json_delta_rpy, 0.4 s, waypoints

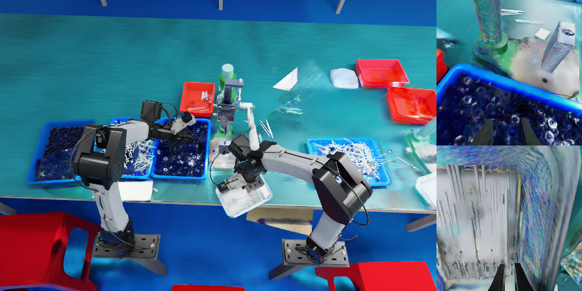R 220 -76 8, 3 14 -99, 87 49 10, 12. L 397 127 42, 24 -78 -57, -94 -33 5, 29. Camera -165 14 904, 52 1 -85, 3 -100 1

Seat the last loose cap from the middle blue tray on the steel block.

{"right": {"position": {"x": -0.5, "y": -0.5, "z": -1.4}, "rotation": {"roll": -0.2, "pitch": 0.2, "yaw": 0.0}, "grip": 0.12}, "left": {"position": {"x": -11.6, "y": -34.1, "z": -21.2}, "rotation": {"roll": -4.9, "pitch": -3.8, "yaw": -9.1}, "grip": 0.33}}
